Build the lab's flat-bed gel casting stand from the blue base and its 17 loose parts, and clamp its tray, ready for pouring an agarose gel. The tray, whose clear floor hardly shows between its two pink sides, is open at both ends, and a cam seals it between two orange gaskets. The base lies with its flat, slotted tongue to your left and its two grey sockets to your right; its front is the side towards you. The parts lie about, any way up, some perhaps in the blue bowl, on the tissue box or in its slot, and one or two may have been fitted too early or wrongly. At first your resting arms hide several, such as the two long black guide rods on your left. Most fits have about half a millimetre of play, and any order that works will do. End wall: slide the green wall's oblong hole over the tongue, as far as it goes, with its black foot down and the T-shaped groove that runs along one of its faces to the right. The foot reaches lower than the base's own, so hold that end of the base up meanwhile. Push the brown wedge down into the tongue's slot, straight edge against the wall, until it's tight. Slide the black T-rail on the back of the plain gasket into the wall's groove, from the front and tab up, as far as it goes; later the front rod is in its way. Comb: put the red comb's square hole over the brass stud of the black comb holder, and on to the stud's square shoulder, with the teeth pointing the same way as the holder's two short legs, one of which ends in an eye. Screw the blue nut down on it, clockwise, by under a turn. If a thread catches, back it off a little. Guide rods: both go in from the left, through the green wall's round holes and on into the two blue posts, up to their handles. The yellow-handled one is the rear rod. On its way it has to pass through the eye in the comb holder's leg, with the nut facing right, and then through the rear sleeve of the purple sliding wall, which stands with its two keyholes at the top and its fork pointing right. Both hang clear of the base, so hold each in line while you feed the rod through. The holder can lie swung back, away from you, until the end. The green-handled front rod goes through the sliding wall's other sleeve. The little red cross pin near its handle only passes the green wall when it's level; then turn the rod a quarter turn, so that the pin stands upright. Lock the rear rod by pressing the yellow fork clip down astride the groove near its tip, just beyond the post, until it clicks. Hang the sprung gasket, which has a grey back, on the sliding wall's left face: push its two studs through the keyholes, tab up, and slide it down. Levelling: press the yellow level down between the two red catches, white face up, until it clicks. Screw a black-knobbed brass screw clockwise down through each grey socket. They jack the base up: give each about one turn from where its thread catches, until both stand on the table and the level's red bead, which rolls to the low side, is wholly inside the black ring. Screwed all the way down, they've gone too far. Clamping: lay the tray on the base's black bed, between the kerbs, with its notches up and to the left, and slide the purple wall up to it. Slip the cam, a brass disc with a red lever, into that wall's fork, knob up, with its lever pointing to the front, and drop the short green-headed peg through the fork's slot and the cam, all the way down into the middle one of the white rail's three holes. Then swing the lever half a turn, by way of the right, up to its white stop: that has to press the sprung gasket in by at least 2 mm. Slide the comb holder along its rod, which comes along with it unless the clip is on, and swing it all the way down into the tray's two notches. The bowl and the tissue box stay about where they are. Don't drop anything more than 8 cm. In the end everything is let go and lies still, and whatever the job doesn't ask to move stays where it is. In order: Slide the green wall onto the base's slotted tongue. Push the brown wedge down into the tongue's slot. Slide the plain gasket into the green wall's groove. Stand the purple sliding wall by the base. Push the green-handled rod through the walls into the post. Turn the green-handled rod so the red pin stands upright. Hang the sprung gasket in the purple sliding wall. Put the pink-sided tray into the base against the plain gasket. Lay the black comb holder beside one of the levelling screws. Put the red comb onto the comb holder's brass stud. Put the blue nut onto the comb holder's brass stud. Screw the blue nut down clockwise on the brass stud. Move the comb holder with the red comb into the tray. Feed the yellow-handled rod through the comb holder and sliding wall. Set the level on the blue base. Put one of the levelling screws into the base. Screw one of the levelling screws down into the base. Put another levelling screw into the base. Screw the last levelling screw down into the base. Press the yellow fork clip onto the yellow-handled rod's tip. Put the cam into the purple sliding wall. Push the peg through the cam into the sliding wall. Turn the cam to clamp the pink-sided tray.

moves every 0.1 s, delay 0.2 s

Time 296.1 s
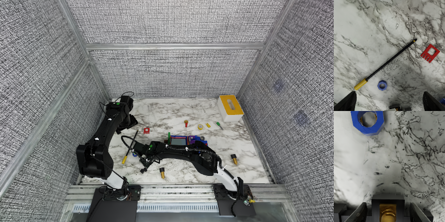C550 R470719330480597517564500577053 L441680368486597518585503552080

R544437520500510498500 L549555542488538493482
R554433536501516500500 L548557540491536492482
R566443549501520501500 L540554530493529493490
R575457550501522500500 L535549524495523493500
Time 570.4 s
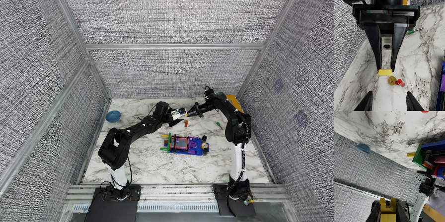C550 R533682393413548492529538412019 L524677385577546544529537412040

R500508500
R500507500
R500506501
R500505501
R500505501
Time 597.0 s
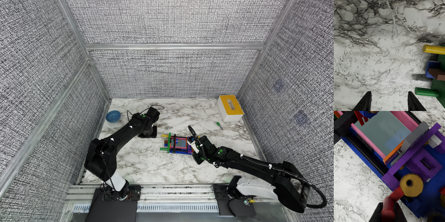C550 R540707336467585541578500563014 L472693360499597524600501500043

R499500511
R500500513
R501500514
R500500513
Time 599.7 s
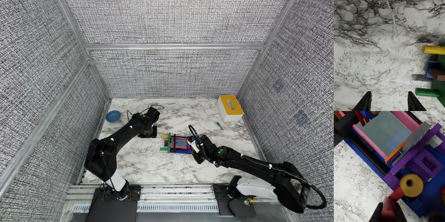C550 R541707337466585540576500564014 L472693360499597524600501500043

R499495506
R498497505
R498499504
R498500504
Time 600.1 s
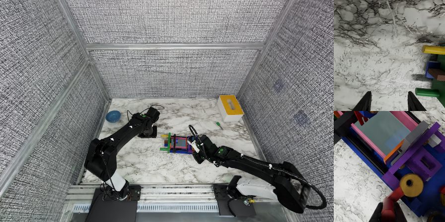C550 R541707337467585540577500564014 L472693360499597524600501500043

R499501503499500501490
R499502503
R499502502
R499502507
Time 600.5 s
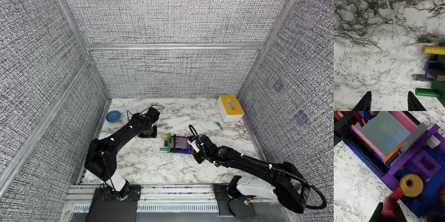C550 R541707337467585541577500564014 L472693360499597524600501500043

R498501511499499501490
R499500513
R499500514500500501490
R498500512
R498501510
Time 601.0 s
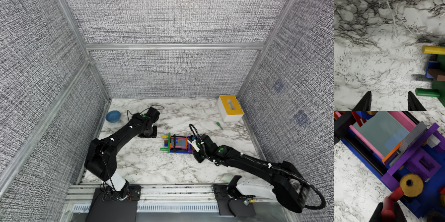C550 R541707339466585539576501565014 L472693360499597524600501500043

R498500510
R498500510
R498500510
R498501510
R498500510
R498501510
R497500510
R497500510
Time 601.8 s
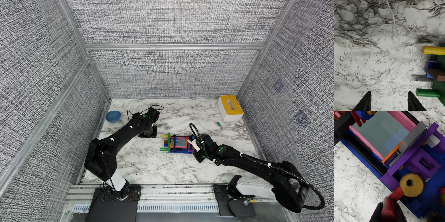C550 R542707339466585539576501565014 L472693360499597524600501500043

R498500510
R498500510
R498500509
R498500509
R498500509
R499501504500501500490
R499501499499500500490
R500500497
R500500495500499500490
R499497498501498500490
R497494500501497500490
R499495504501499500490
R500496506
R500496506
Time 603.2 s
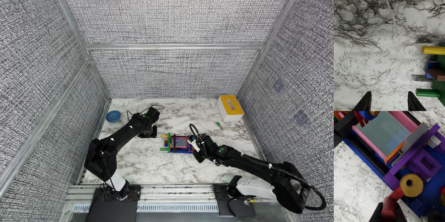C550 R541707338465585540575500566014 L472693360499597524600501500043

R499496505
R499498504
R499500504499501501490
R499502504
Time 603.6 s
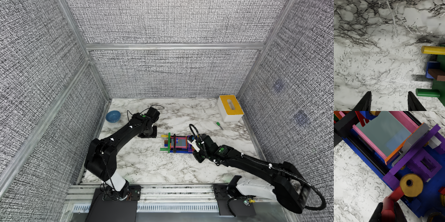C550 R541707338465585540574499567014 L472693360499597524600501500043

R500503503
R500503503
R500503503
R499502507
R499501511499500501490
R499501513
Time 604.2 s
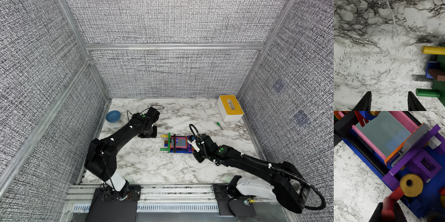C550 R541707339465585540575499567014 L472693360499597524600501500043

R499500514499500500490
R499500513
R499501510
R499501507
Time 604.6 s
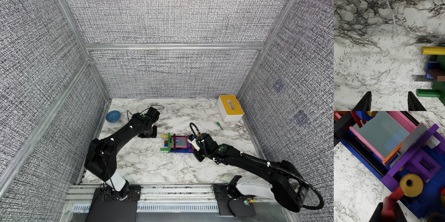C550 R542707341465585539575500567014 L472693360499597524600501500043

R500501504
R500501504
R500501504
R500501503
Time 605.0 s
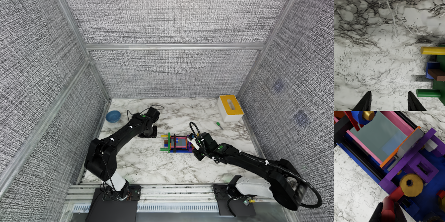C550 R541707342465585540575499567014 L472693360499597524600501500043

hold
hold
hold
hold
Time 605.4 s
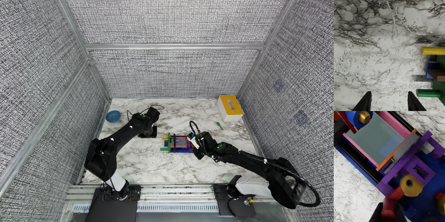C550 R542707343466585540575499566014 L472693360499597524600501500043

hold
R500501498
R500501498
R500501498
R500501498
R500500496496497500490
R499500495494495501490
R500498497494495501490
R500497500496496501490
R500498500497497501490
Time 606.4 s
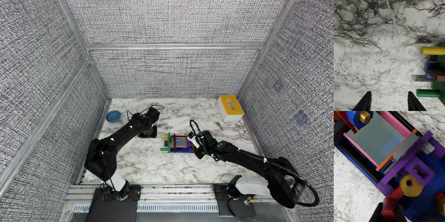C550 R542707343464586536574502567014 L472693360499597524600501500043

hold
R499499501
R498499503
R498499504
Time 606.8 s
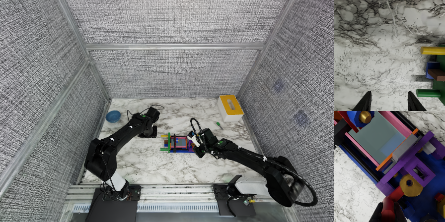C550 R542706343463587533573504568014 L472693360499597524600501500043

R499499505
R500499506
R500499506
R500499508
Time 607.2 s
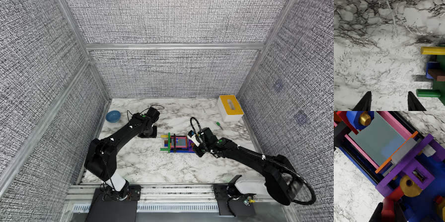C550 R542706344463587532572505569014 L472693360499597524600501500043

R500499509503500500490
R500499510503501500490
R500499511504501500490
R500500511504501500490
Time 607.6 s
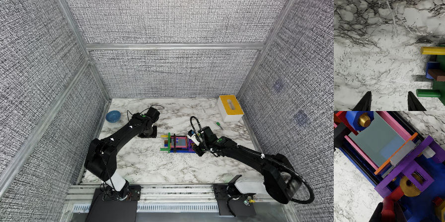C550 R541706345463587531571506570014 L472693360499597524600501500043

R500500511505501500490
R500501510505501500490
R500501509504501500490
R500501508504501500490
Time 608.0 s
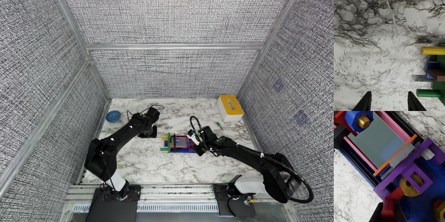C550 R541706346462587531571505570014 L472693360499597524600501500043

R501501508504502500490
R501501507504502500490
R501501507504502500490
R501501507504502500490
R500501506503501500490
R500501506503501500490
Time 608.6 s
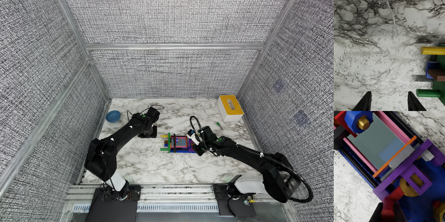C550 R541706346462587532571505570014 L472693360499597524600501500043

R501501506503501500490
R501501506503501500490
R500501506503501500490
R500501506503501500490
R501501506503501500490
R501501506503501500490
R500501506503501500490
R500501506503501500490
R502501502504500499490
R503502498504499498490
R503502499504499498490
R503502499503499498490
R504502500
R504502500
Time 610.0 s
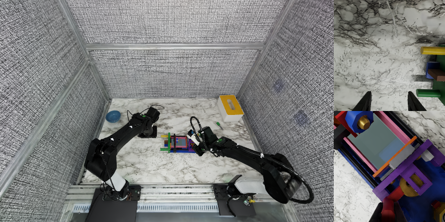C550 R541707346462586533570504571014 L472693360499597524600501500043

R504501503
R504501505503501499490
R504500507
R503500508
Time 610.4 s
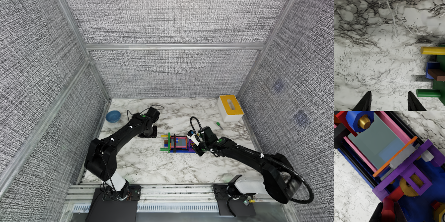C550 R541707346462586533570503572014 L472693360499597524600501500043

R503500507
R501500505500500499490
R501500503
hold
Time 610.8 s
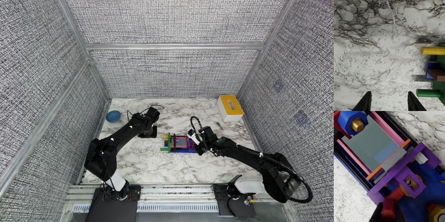C550 R542707348462586536571502571014 L472693360499597524600501500043

hold
hold
hold
hold
